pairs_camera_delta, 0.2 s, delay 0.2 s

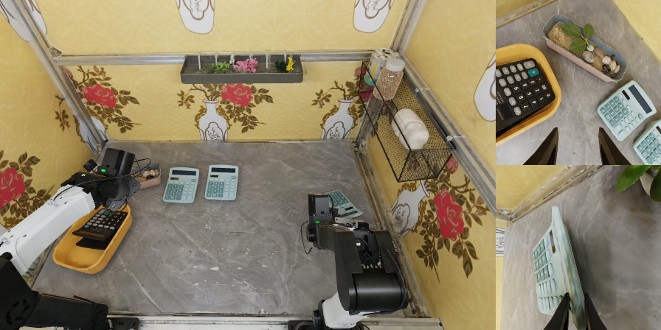R 287 186 915, 51 3 86, -1 100 -3, 15. L -380 80 843, -26 11 96, 64 -72 26, 41. Camera 859, -3 -67 -75

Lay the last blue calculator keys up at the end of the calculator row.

R: position x=-16 y=-34 z=-17 rotation rx=-4.2 ry=-1.5 rz=-0.5 grip=-15 | L: position x=+0 y=+0 z=+0 rotation rx=+0.1 ry=+0.0 rz=+0.0
